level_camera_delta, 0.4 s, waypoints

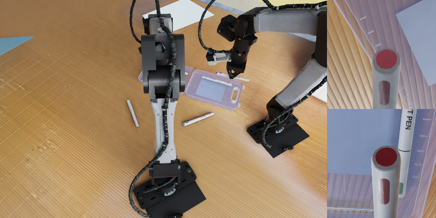R 272 642 611, 2 100 0, 32 0 95, 11. L -13 639 601, 0 100 5, 75 -3 66, 12. Camera 720, 0 82 57, 100 0 0

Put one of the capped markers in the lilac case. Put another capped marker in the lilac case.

R439508469500507500489 L520506533495471500488
